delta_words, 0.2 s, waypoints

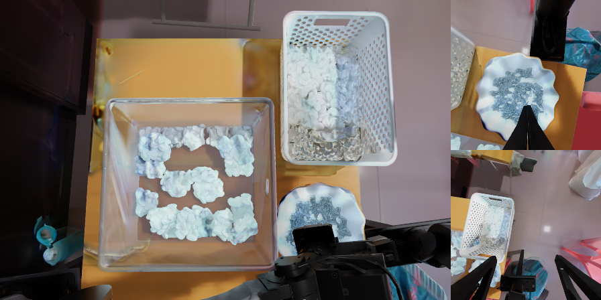R 400 332 166, -7 88 47, 99 0 14, 92. L 188 573 -105, 45 89 11, 22 1 -98, 1. Camera 651, 0 99 13, 100 0 0

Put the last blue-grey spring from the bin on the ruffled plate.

R right 0 L right 7 down 11 near 6 tipnear 1 ccw 1 close 1
